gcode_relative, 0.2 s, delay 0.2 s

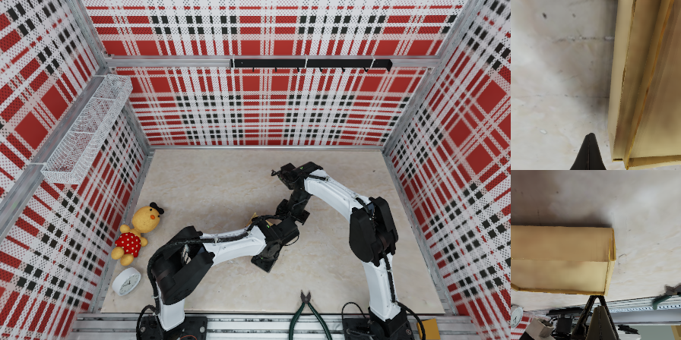R 293 -42 94, -34 28 -90, -53 -84 -6, 0. L 204 18 39, 11 -6 -99, 84 -52 13, 0. Camera -96 57 911, 62 1 -78, 1 -100 0

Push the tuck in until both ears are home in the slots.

T1 G91 G1 X-0.1 Y-0.3 Z-0.5 A-0.3 B0.0 C0.0 S0.0
